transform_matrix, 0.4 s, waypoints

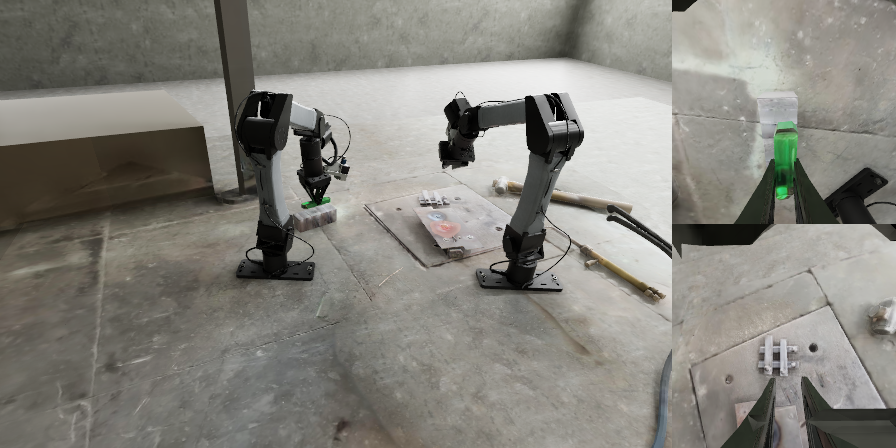R 380 -177 144, 59 7 -80, 8 -100 -4, 29. L 241 227 82, 3 -7 -100, -83 -55 2, 19. Camera -862 96 675, 85 6 -52, 7 -100 0
right matrix: 0.803 0.075 0.591 0.380 0.039 -0.997 0.074 -0.177 0.595 -0.037 -0.803 0.144; gripper: 0.029
left matrix: 0.554 -0.832 0.029 0.241 -0.829 -0.555 -0.075 0.227 0.078 0.018 -0.997 0.082; gripper: 0.019

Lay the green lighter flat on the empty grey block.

right matrix: 0.806 0.073 0.588 0.380 0.041 -0.997 0.067 -0.177 0.591 -0.030 -0.806 0.144; gripper: 0.030
left matrix: 0.580 -0.814 0.040 0.247 -0.811 -0.581 -0.073 0.229 0.082 0.009 -0.997 0.079; gripper: 0.013
